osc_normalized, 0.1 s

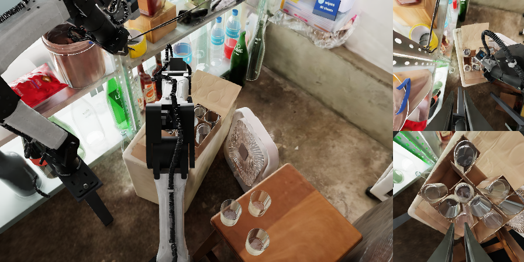R 345 158 120, 11 21 -97, 84 -54 -2, 18. L 284 294 362, 40 7 -91, 18 -98 0, 18. Camera -32 -327 960, 39 40 -83, 72 -69 0

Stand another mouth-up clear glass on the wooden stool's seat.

[-0.001, 0.004, -0.025, 0.001, -0.001, -0.006, 0.62, 0.000, 0.000, 0.000, 0.000, 0.000, 0.000, 0.61]
